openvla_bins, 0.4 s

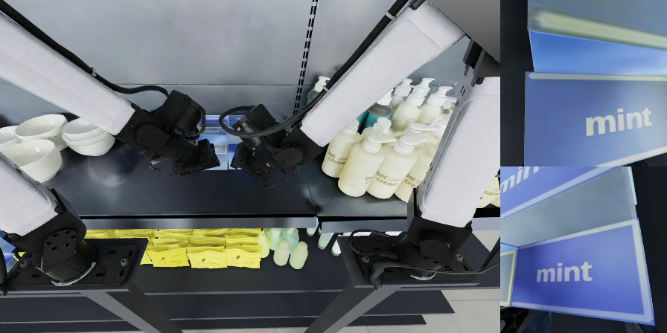R -15 -6 568, -36 8 93, 88 36 31, 57. L -119 -2 566, 28 25 93, 94 -27 -22, 56. Camera 404, 1 -75 -66

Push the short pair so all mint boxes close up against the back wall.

127 115 143 128 129 128 154 129 115 144 128 128 128 154
